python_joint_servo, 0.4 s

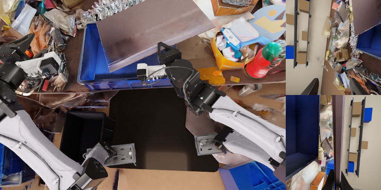R joints 41 65 44 9 24 -85, 333 -35 281, 94 27 -22, 21 5 98, 7. L joints 37 72 94 -55 54 105, 317 306 427, 88 -34 -34, -39 -9 -92, 51. Camera 10 -3 873, 27 8 -96, -11 -99 -11
right.servo_j([0.710, 1.137, 0.763, 0.157, 0.423, -1.484])
right.gripper.move(0.007)
left.servo_j([0.644, 1.262, 1.642, -0.954, 0.941, 1.828])
left.gripper.move(0.051)

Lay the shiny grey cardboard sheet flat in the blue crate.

right.servo_j([0.955, 1.404, 1.014, 0.019, 0.849, -1.278])
right.gripper.move(0.000)
left.servo_j([0.697, 1.314, 1.713, -1.094, 0.917, 1.866])
left.gripper.move(0.052)
